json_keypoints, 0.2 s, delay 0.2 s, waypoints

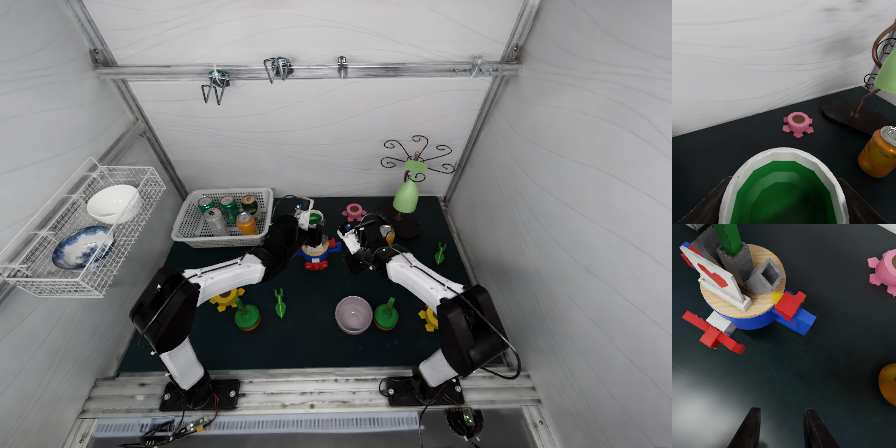R 358 -113 134, 52 37 -77, 58 -81 0, 29. L 446 3 223, 88 -41 -26, -42 -91 0, 66. Camera -135 -60 882, 65 -1 -76, -2 -100 0
{"right": {"points": [295.0, -158.1, 226.0, 343.6, -93.4, 134.1, 372.1, -133.4, 134.0]}, "left": {"points": [341.3, 51.4, 253.8, 428.2, -36.4, 222.5, 464.5, 41.4, 222.9]}}

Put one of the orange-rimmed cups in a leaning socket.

{"right": {"points": [295.4, -158.5, 226.9, 343.8, -93.7, 134.9, 372.5, -134.3, 134.8]}, "left": {"points": [341.3, 51.4, 253.8, 424.3, -44.8, 222.5, 468.5, 49.9, 223.0]}}
